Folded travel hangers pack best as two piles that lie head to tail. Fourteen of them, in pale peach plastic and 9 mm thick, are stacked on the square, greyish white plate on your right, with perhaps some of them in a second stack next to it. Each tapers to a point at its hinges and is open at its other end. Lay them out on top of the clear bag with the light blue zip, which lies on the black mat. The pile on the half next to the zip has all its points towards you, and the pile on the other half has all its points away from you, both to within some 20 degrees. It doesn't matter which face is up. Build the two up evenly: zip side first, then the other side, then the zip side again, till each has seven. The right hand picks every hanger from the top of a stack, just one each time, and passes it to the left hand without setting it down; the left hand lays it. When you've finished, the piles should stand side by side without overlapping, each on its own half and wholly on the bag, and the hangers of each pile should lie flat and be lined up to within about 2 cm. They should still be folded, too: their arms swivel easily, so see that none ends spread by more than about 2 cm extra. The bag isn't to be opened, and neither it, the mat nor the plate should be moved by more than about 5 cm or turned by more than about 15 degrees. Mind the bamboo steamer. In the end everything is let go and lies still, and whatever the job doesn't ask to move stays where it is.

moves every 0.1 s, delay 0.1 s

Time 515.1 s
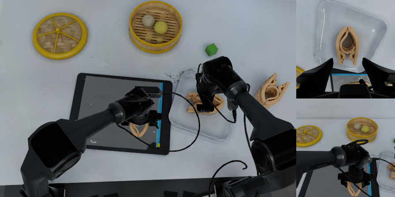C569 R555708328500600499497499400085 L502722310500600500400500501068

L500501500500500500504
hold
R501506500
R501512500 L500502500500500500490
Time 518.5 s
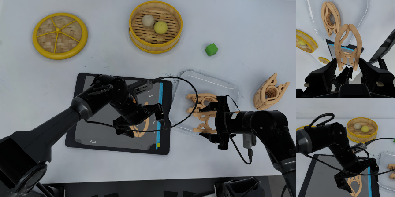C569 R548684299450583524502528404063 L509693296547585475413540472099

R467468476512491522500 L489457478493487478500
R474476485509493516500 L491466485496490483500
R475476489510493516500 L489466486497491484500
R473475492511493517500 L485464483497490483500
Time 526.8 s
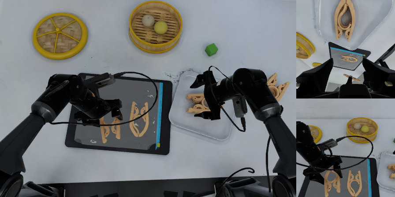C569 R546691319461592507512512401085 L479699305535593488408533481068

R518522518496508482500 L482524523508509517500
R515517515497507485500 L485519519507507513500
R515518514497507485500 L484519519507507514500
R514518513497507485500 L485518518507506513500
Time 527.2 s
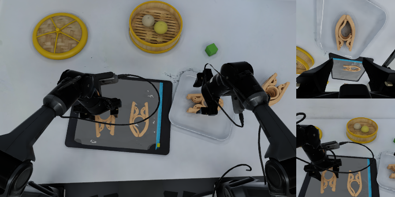C569 R550698324478597504506505400085 L474706311519598491402519491068

R513517511497506485500 L487517517506506513500
R512516508497506487500 L488516515505505511500
R510513506498505489500 L491514512505504509500
R509512505498504490500 L492512511505503507500
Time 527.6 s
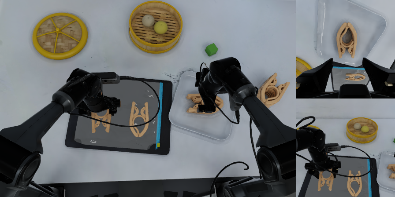C569 R553704326491600501501501400085 L470712315506600494400506498068

R508510505499503492500 L493510509504503506500
R507506504500502494500 L494507506503502505500
R505505503500501496500 L496507503502501503500
R504505503 L497507501
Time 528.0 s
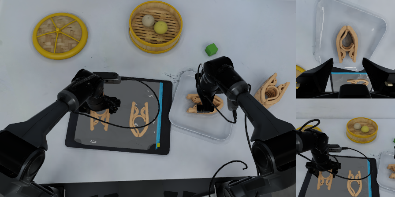C569 R554707327498600498498498400085 L469715318501600497400501501068

R504507503 L498509500
R504508503 L497511499
R503508503 L496510498
R503506503 L496506498
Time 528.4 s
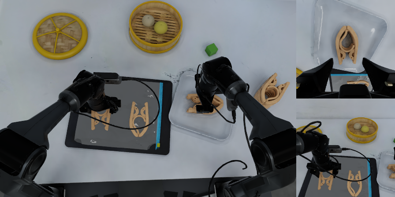C569 R554709327499600497498497400085 L469717318501600498400501501068

R504503503 L496504498
R504502503 L496502498
R503501503 L496502498
R503501503 L496502498
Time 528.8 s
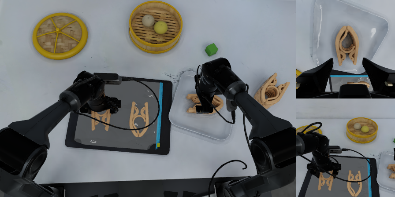C569 R555710327499600498498497400085 L469718318501600498400501501068

R502500502 L497502499
hold
hold
hold
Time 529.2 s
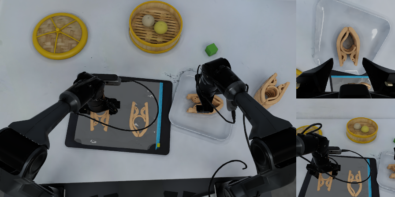C569 R555710328500600499498499400085 L468719318500600498400500501068

hold
R500506499500499500500 L500503500
R500512497500498500500 L500507500
R500514497 L500509500
R499513499501497500500 L500509500
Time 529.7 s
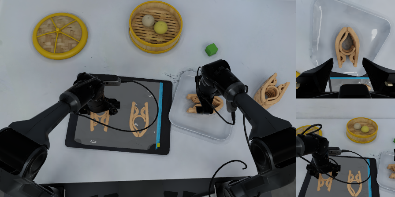C569 R556712327500600498498498400085 L468719318500600499400500501068

R499509500 L500507500
R499507500 L500505500
R499504500 L500504500
R499503500 L500503500
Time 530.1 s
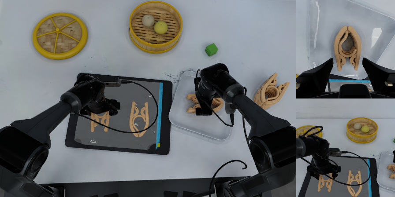C569 R556715327500600500499500400085 L468721318500600499400500501068

R499502500499499500472 L500502500499500500532
R499501500499499500472 L500502500499500500532
R499501500499499500484 L500502500499500500520
R499500500499499500494 L500501500
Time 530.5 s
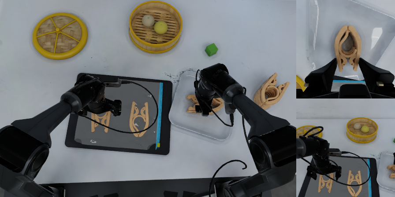C569 R556716327500600500499500400063 L468722318500600499400500501098

R499500500500499500494
R499500500500499500494
R499500500500499500504
R497493499500501502500 L499492501501502498500
R495486498500503505500 L498485501502503496500
R488476495501505509500 L502469502505505491500
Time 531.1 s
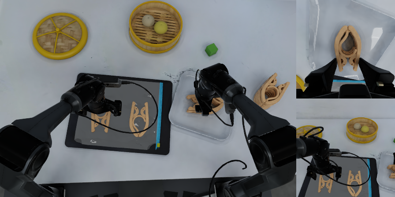C569 R555715327500600500500500400063 L468722318500600499400500503099

R481467492501507514500 L507456502507507486500
R472464489501508519500 L517454501508510483500
R465465487500509523500 L527458500509512480500
R458464482499508525500 L533453496510512479500
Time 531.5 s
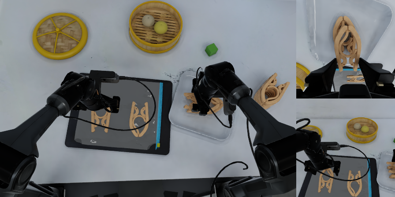C569 R549707325486599501494500400063 L471711319514599505401513511099

R453461479498507526500 L535446493511512478500
R451456474498506527500 L530440487512512478500
R449453470498505527500 L525437481512512478500
R453449468498504527500 L516439473512513478500
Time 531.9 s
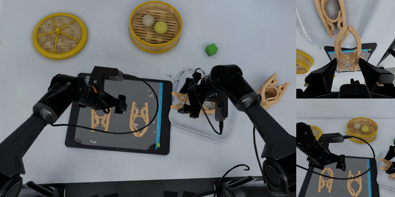C569 R534696319459591502488496401063 L480695316537592513409533526099

R456447468497503527500 L509444468511513478500
R466449472497503525500 L504457469510512480500
R473452476497503524500 L504468471509511482500
R480459480497503520500 L504476476507509485500
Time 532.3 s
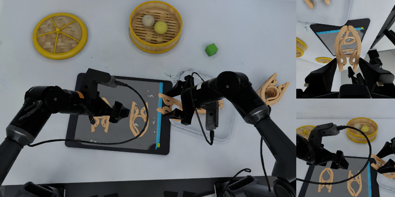C569 R522680311436577502487492401063 L484678308559579518423548543099

R480460484497504519500 L506480477508508485500
R479459487497504520500 L508481477508509484500
R480462490497504518500 L508483479508508486500
R477460494495506520500 L511481479509509484500
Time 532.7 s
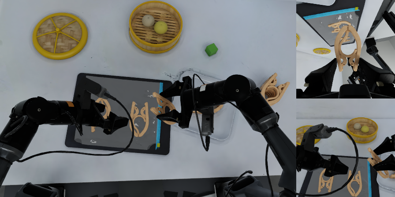C569 R515669307423563502487487402063 L485672301572567519435555553099

R475458497493508522500 L514480477510509481500
R481466500494507518500 L511484482508507485500
R486471499494507519500 L517480481509508484500
R490474496493508521500 L523476479510508483500
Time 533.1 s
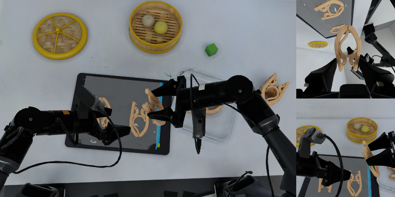C569 R509660305413549502485478404063 L489668296583553518449558564099

R493480496494506517500 L519480482508507486500
R497478488493505517500 L518477482509507485500
R501474479491505518500 L517474480510507483500
R501469469490503520500 L513465476512509479500
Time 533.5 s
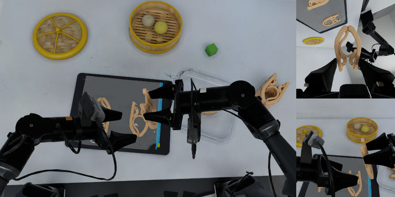C569 R506655302406533502486467406063 L495662291591538515464559573099

R499466465490500520500 L506457474512509477500
R497464467490498519500 L501453471512510477500
R495463467491496518500 L499451468512510478500
R497468474492496515500 L501466477509507484500
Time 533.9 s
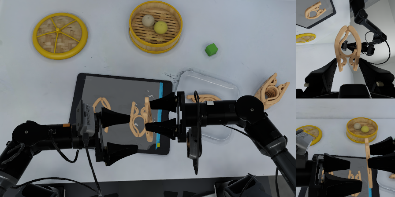C569 R506647293401516501492457410063 L498650284598515510484554583099

R499475481494497512500 L503481487504504491500
R501481487495498509500 L505492495501502496500
R502484490496499507500 L505496497
R502484490496499506500 L505497500
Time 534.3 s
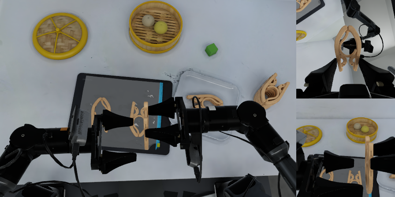C569 R505641288400506498499453412063 L499644280600505506492550586099

R502485490496498506500 L505496501
R502485490496498506500 L505495501
R502487491497499506500 L504495501
R502489493497499505500 L503495501
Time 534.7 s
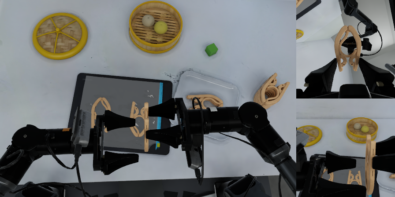C569 R505638287400503497501452412063 L500644279600505506492550586099

R502491494497499504500 L501495501
R502492495498499503500 L501494500
R502493495498499503500 L501494500
R502493495498499503500 L501494500
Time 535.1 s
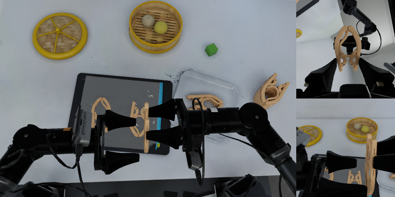C569 R505637286400501497502452413063 L500644280600505506492550586099

R501494496 L501496500
R501496498 L500498500
L500499500
hold
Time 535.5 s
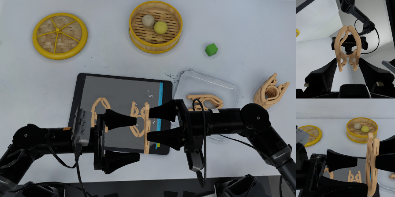C569 R505636285400499496504450413063 L500643280600504506493550587099

hold
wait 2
L508501500500502500495
L516502501500502500495
L518502502
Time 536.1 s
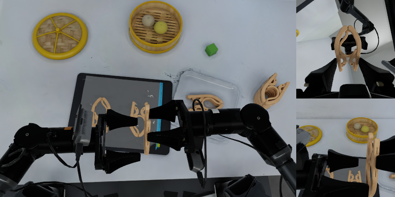C569 R505636285400499496505450413063 L502643280600503504495550587096

L516502504500500500500
L512501503
L508501502
L505502502
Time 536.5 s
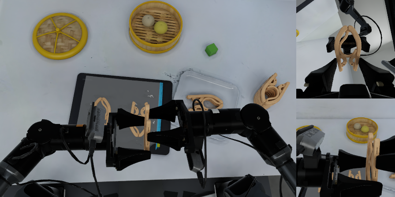C569 R505636285400499496505450413063 L507644281600504503496551586095

L502500501
L501500501500500500467
L501500501500500501467
L500500501500500501481
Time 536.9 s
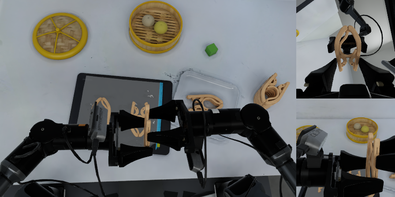C569 R505636285400499496504450413063 L508644281600504503496551586075

L500501501500500501493
L500500501500500500493
L500501501500500500493
R500500499500500500523
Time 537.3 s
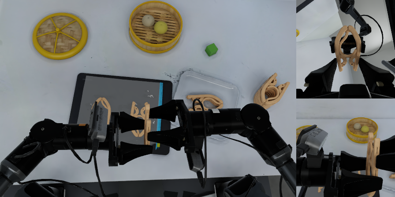C569 R505636285400499496504450413063 L508644281600504503496551586069

R500501499500500500523
R504501500500500499514 L496500500
R508501500 L491499499
R513510502501501496500 L481506503498497504490
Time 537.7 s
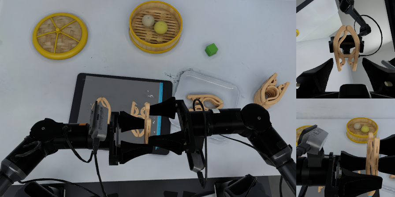C569 R506635285400498496505450414085 L508644282600504503495551586069

R517519503503503491500 L473513506496495507490
R518531507505504486500 L471523511493493512504
R517537509506504483500 L474530514491493514500
R512532508505503485500 L481526510492495512500
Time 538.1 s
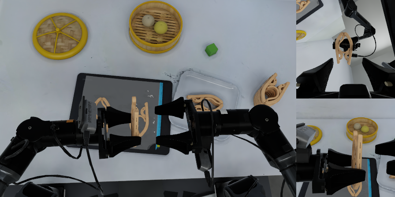C569 R511640286400506499498453412085 L500648287598513511483553583068

R512534511506502484500 L483526512492495513490
R514538514507502482500 L483527516490494514490
R512533513506502484500 L486522515492495512504
R514536516505501482500 L486522518491494513500
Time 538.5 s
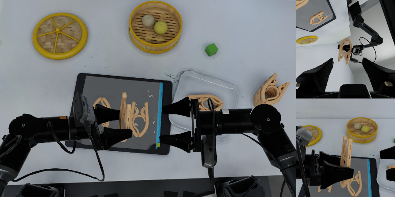C569 R515650289403522502488459409085 L493656292594529517469556577068

R515538520505500480500 L486522520490494514500
R514533519505500482500 L488519518491495512490
R516534520505499481500 L488520520490494513490
R519536522505498480500 L488520522490493515504
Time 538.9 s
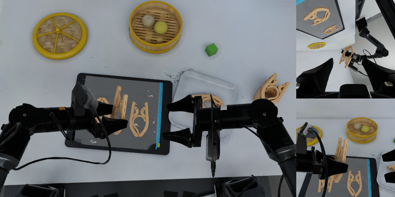C569 R519660294408540504481465408085 L489663299588544519456559568068

R517530519505498483500 L490517519491493513500
R519531519505497482500 L492518519491492514500
R521533521505496480500 L494519520491492515490
R518527518504497483500 L496515517493493512490
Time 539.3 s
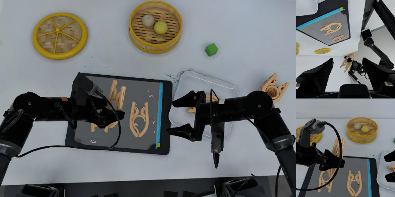C569 R524669299417555503478473406085 L486669305579559519443558558068

R520529519504496482500 L498517517492492513504
R523531521504495480500 L501518517491492515500
R519526518503496484500 L501515514493493512500
R522527519503495482500 L504517513493492514490
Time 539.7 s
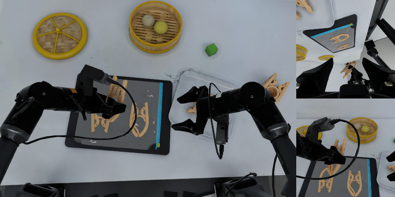C569 R529678305428570502477479405085 L485675311567572518430554548068

R524529522504494480500 L508519512492491516490
R520524518504494483500 L508514510494492512504
R522525519504494482500 L510518508494491513500
R524527521504492480500 L514521507493491515500
